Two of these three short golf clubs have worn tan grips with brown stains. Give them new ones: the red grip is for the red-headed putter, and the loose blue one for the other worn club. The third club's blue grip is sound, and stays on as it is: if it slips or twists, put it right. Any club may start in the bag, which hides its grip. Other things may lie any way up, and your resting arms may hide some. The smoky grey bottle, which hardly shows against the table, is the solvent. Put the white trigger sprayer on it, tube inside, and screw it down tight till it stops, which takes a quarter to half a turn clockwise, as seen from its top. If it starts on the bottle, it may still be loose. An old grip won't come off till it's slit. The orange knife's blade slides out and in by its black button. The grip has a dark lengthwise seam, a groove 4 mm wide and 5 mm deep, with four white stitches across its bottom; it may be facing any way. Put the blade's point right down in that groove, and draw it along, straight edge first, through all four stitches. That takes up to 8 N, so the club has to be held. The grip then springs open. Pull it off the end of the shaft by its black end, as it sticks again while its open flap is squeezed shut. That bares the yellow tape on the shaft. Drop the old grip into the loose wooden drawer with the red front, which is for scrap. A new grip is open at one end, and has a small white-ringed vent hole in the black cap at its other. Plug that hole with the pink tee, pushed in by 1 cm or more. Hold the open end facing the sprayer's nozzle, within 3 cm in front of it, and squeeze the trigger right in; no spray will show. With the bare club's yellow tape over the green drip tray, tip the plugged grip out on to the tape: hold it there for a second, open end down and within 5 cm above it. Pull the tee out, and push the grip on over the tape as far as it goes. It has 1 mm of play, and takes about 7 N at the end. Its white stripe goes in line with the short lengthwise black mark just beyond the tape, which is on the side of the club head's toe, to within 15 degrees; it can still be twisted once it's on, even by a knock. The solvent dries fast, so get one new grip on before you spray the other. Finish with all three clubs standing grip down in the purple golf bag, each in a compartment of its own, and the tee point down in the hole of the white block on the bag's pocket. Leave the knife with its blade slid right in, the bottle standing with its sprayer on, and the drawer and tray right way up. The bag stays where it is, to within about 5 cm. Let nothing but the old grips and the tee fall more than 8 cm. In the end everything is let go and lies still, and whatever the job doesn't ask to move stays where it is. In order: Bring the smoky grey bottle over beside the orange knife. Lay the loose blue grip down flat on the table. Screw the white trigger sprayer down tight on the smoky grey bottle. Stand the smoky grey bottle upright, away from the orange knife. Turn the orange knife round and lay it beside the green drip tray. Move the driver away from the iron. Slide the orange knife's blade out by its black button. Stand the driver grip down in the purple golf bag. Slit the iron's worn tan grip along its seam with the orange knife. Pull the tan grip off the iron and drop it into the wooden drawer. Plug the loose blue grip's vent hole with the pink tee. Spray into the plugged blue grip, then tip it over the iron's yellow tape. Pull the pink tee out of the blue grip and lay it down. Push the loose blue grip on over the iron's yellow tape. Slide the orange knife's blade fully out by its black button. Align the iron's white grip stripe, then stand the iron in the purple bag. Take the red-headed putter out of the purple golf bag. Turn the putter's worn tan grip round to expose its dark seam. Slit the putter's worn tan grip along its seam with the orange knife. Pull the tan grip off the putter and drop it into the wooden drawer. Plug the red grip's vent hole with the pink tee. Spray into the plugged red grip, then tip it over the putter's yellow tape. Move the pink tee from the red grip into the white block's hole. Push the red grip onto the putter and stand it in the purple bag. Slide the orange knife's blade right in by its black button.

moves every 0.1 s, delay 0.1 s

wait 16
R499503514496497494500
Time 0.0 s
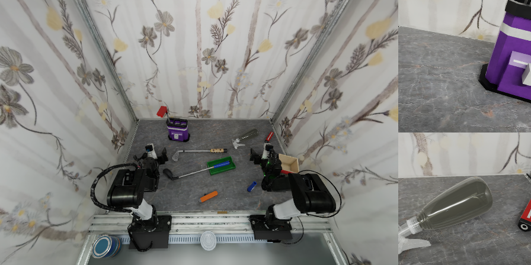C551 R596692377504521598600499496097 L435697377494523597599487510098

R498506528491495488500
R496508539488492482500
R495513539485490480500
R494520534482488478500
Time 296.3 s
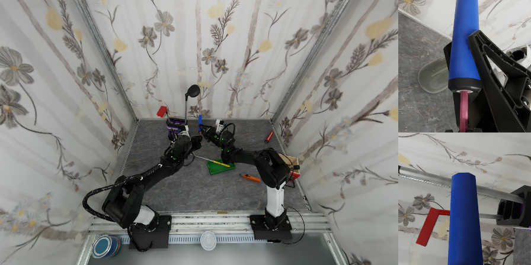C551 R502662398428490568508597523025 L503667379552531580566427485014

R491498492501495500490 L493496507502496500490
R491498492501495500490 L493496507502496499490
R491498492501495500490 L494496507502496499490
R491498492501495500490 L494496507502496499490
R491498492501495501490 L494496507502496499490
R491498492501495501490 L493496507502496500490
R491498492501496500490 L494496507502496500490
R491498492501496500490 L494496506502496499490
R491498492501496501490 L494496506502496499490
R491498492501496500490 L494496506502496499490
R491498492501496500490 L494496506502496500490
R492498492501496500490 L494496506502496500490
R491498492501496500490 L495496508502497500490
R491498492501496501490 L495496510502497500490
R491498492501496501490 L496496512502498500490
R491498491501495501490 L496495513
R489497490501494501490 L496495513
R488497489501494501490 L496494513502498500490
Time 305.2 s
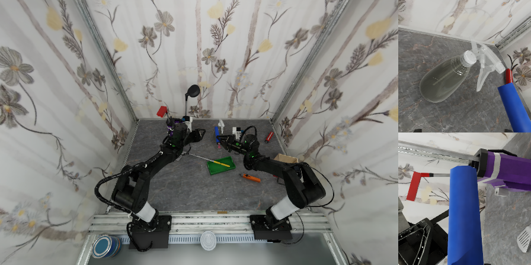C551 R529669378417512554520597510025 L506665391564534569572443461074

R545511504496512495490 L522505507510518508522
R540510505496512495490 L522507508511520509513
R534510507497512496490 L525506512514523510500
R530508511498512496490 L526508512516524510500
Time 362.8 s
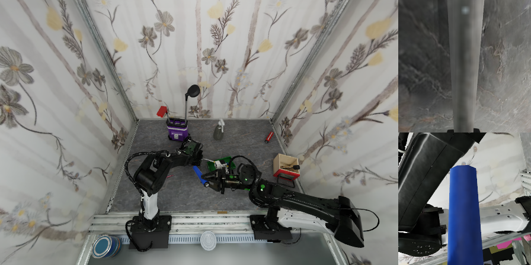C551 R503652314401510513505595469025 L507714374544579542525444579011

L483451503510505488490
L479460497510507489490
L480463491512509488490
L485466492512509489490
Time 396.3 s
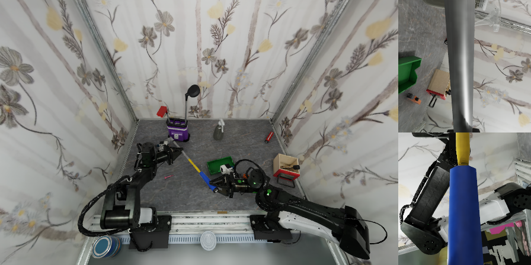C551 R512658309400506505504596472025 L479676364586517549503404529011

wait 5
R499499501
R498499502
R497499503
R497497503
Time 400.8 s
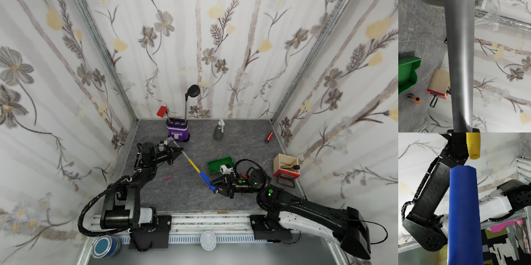C551 R512656308400506505504596472025 L479676363586517548504404527011

R500506499
R500506498
R500506498
R500506498
R500506499
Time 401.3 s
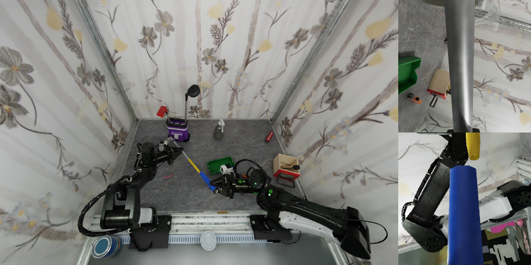C551 R512656308400506505504596472025 L479676363586517548504404528011

R500506499
R501506499
R501506499
R501506499
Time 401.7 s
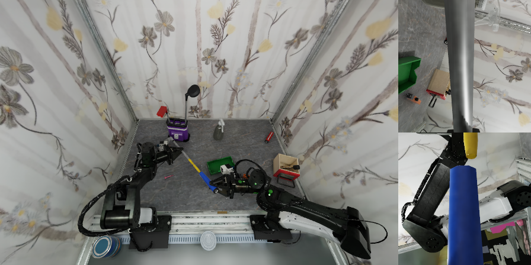C551 R512656308400506505504596472025 L479676364586517549503404529011

R501506499
R501506499
R501506499
R501506499
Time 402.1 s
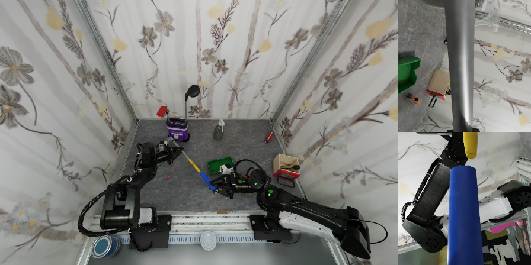C551 R512656308400506505504596472025 L479676364586517549503404529011

R500506499
R500507499
R500507499
R500507499
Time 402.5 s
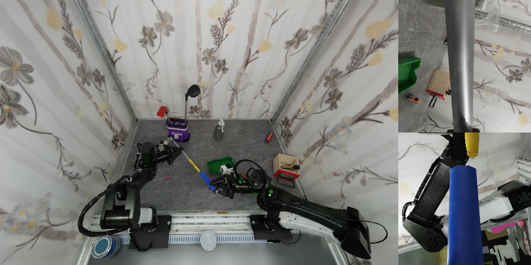C551 R512656308400505505504596472025 L479676364586517549503404529011

R500507500
R501506500
R499507503
R498508505
R498508505
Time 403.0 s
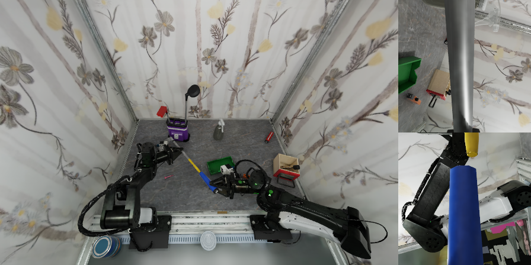C551 R512656308400506505504596472025 L479676364586517549503404529011

R498506503
R500503502
R500501501
R500502501
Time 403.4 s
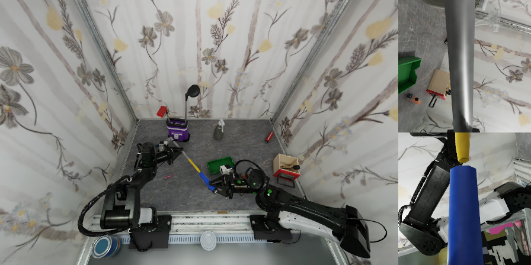C551 R511657309400507506505596471025 L479676364586517549503404529011

R500502501
R500502501
R500502501
R500502502
R500502501
R499503500
R499503499
R500503499
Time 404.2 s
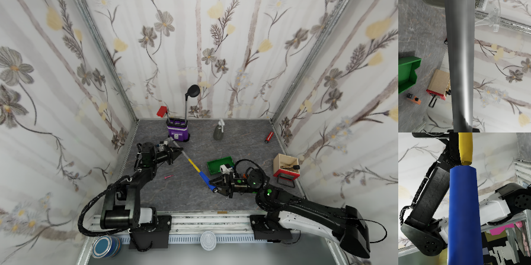C551 R511657309400507506505596472025 L479676364586517549503404529011

R500503499
R500503499
R500503499
R500503499
R500503499
R500502499
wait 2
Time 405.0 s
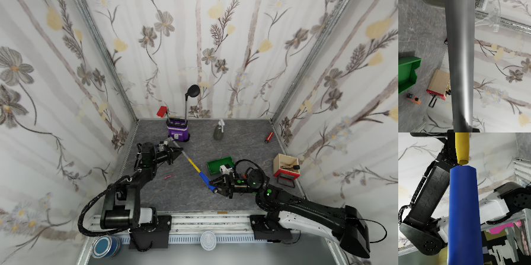C551 R511658309400507505505596471025 L479676364586517549503404529011

hold
R499501501
R498501503
R498501504
R498500504
R498498503
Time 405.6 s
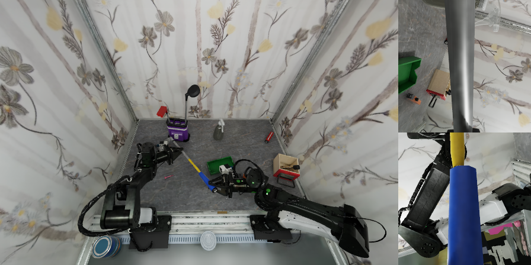C551 R511659310400508505506595471025 L479676364586517549503404529011

R498498503
R497498504
R497498505
R497498506
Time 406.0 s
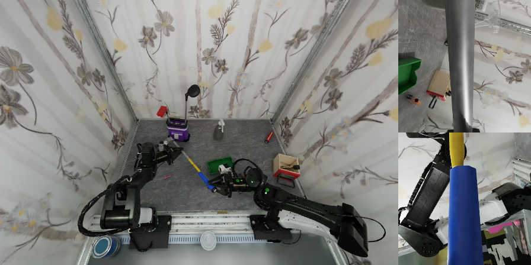C551 R510659310400507503506596471025 L478676364585518550503404529011

R497499507
R498498506
R499498506
R499498505 L502499498
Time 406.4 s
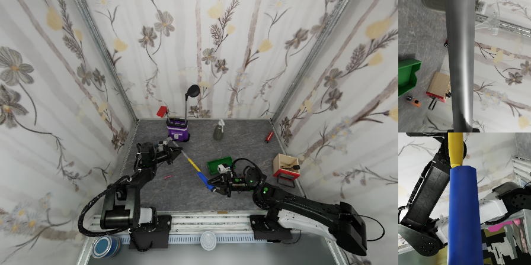C551 R510659310400507503506596471025 L478676364585518550503404529011

R499498505 L502499498
R499498505 L502499498
R499498505 L502499498
R499498505 L502499498
R499498505 L501499499
R499498505 L501499499
R499498505 L501499499
R499498505 L502499498
R500498504 L503499498
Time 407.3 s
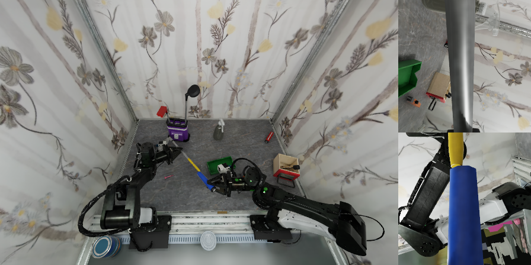C551 R510659310400507503506596471025 L477676364584518551503404529011

R500498504 L503499498
R500498504 L503499498
R500498503 L503499498
R500498503 L503499498
R500499503 L503499498
R500498503 L503499498
R500498503 L503499498
R500498503 L503499498
R500498503 L503499498
R501498504 L503499498
R501499505500501501490 L502499498
R501499506 L502499498
R502498507501500501490 L502499498
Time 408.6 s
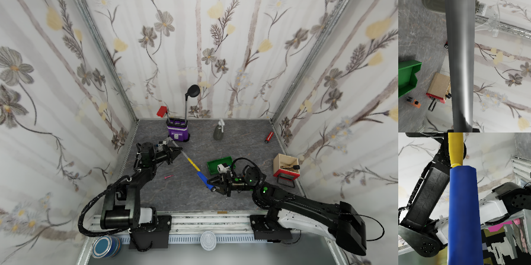C551 R510659311400507502506595471025 L477676365584518551503404529011

R502498507 L502499498
R502498508 L503498497
R502498508 L503498497
R502498509501501501490 L503498497
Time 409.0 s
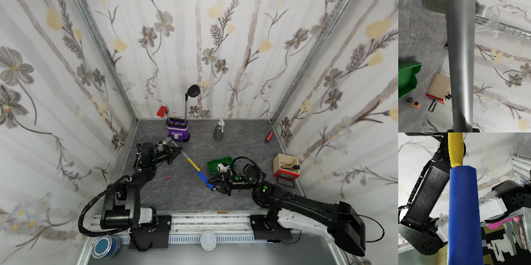C551 R510659311400507500507595470025 L477676365584518551503404529011

R501498508 L503498497
R501498508 L503498497
R500498507502503501490 L503498497
R500498507502503501490 L503498497
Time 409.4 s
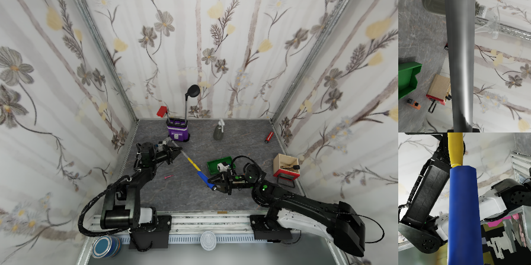C551 R510659311400507499507595470025 L477676365584518552503404529011

R500498507502503501490 L503498497
R500498507502503501490 L503498497
R500498507502503501490 L503498497
R500498507502503501490 L503498497
R500498507502503501490 L503498497
R500498507502503501490 L503498497
R500498507502503501490 L503498497
R500498507502503501490 L503498497
R500498507502503501490 L503498497
R500499509502503501490 L503498497
R500499510501503501490 L503498497
R500499511501503501490 L503498497
R500499512501503501490 L503498496500503499490
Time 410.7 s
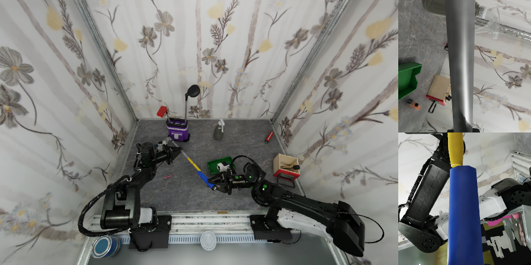C551 R510659312400507498507595470025 L477676365583518552503404529011

R500499511501503501490 L503498496500503499490
R499499510501504501490 L504498496500504499490
R499499510501504501490 L504497495500504499490
R499499510501505501490 L504497495500504499490
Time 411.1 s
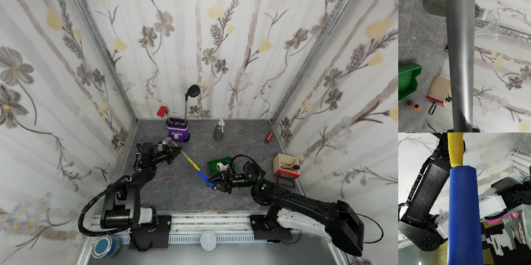C551 R510659312400507497507595470025 L477677365583519552503405530011

R500498510502505501490 L504497495501504499490
R500499510502505501490 L504497495501504499490
R500499510502505501490 L504496495501504499490
R500498510502505501490 L504497495501504499490
R500499510502505501490 L504497495501504499490
R500499510502505501490 L504497495501504499490
R500499510502505501490 L504496495501504499490
R500499510502505501490 L504497495501504499490
R500499510502505500490 L504497495501504499490
R500499511501505500490 L504497495501504499490
R499499511501505500490 L504496495501504499490
R499499512501505500490 L504496495501504499490
R498500512501505500490 L504497495501504499490
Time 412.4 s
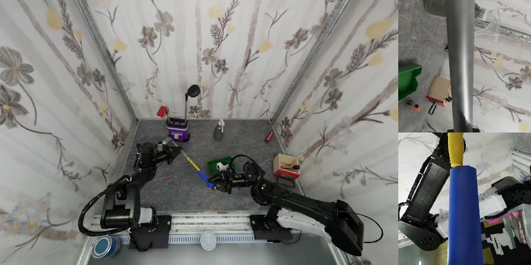C551 R510659312400507496508595470025 L477677365583519552503405530011

R499500513501506500490 L504497495501504499490
R499500513501506500490 L504497495501504499490
R500500512501506501490 L504496494501504499490
R500500512501506501490 L505496494501504499490
R500500512501506501490 L504496494501504499490
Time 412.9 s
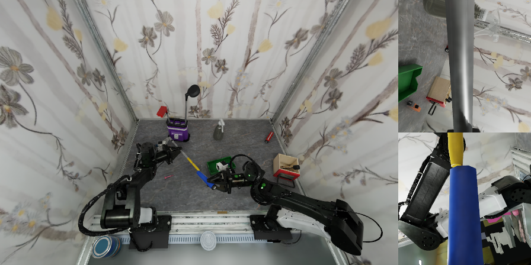C551 R510659312400506495508595470025 L477677365583519553503405530011

R500500512502506500490 L504496494501504499490
R500500512502506500490 L505496494501504499490
R500500512502506500490 L505496494501504499490
R500501512502506500490 L504496494501504499490
R500501512502506500490 L504496494501504499490
R500501512502506500490 L504496494501504499490
R500500512502506500490 L505496494501504499490
R500500512502506500490 L505496494501504499490
R499500512502506500490 L504496494501504499490
R498500512501507500490 L504496494501504499490
R498499512501507500490 L504496494501504499490
R497499512501507500490 L505496494501504499490
R497499512501507500490 L505496494501504499490
R497499512501508500490 L505496494501504499490
R498500513501508500490 L505496494501504499490
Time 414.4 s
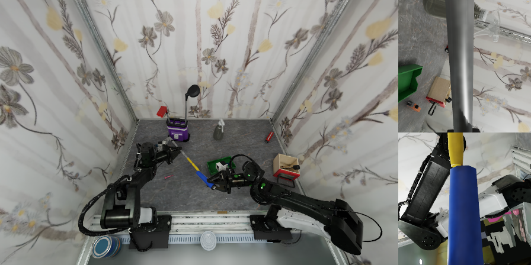C551 R509659312400506495508595470025 L477677365583519553503405530011

R498500513501508500490 L505496494501504499490
R499500513501508500490 L504496494501504499490
R499500513501508500490 L504496494501504499490
R499500513501508500490 L505496494501504499490
R499500513501508500490 L504496494501504499490
R499500513501508500490 L504496494501504499490
R499500513501508500490 L505496494501504499490
R499500513501508500490 L505496494501504499490
R499500513501508500490 L505496494501504499490
R499500513501508500490 L505496494501504499490
R498500513501508499490 L504496494501504499490
R497499513501508499490 L504496494501504499490
R496499512501509499490 L504496494501504499490
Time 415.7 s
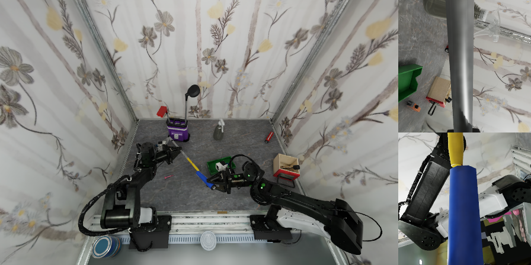C551 R509659312400507495508595469025 L477677365583519553502405530011

R496499512501509499490 L505496494501504499490
R497500513501509500490 L505496494501505499490
R498500514501508500490 L505496494501505499490
R499500514501508500490 L505496494501504499490
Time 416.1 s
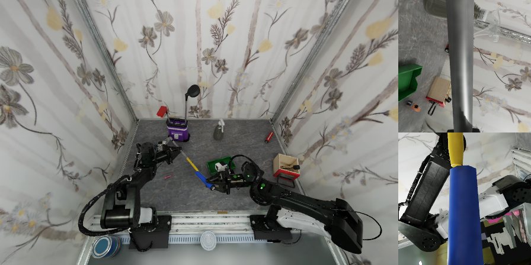C551 R508658311400507496508595469025 L477677365583519553502405530011

R499500514501508500490 L504496494501504499490
R499500514501508500490 L505496494501505499490
R499500514501508500490 L505496494501505499490
R499500514502508500490 L505496494501504499490
R499500514502508500490 L505496494501504499490
R499500514502508500490 L504496494501504499490
R499500514501508500490 L504496494501505499490
R499500514501508500490 L505496494501505499490
R499500514502508500490 L505496494501505499490
R499500514502508500490 L505496494501504499490
R500500512501508500490 L505496494501504499490
R502499509501508500490 L504496494501504499490
R504498507502508500490 L504496494501504499490
R504498506502508500490 L505496494501505499490
R504499507501508500490 L504496495501504500490
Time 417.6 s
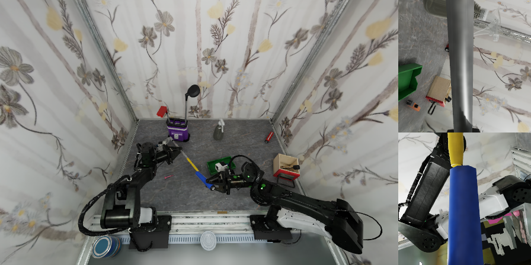C551 R509658311400507497508595469025 L478677365583519552502405530011

R503500508502507500490 L502496495502504500490
R503500509501507500490 L501496496502503500490
R502500509502506500490 L501495496502503500490
R502500509502506500490 L501495496502503500490
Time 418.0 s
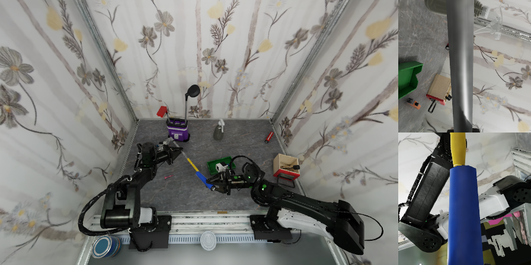C551 R509658311400507497508595469025 L478677365584519551502405531011

R502500509502506500490 L501495496502503500490
R502501509501506500490 L501495497503503500490
R502500509502506500490 L501495497503503500490
R502501509501506500490 L501495497503503500490
R502500509502506500490 L501495497503503500490
R502500509502506500490 L501495497503503500490
R502500509502506500490 L501495497503503500490
R502500509502506500490 L501495497503503500490
R502500509502506500490 L501495497503503500490
R502500509502506500490 L501495497502503499490
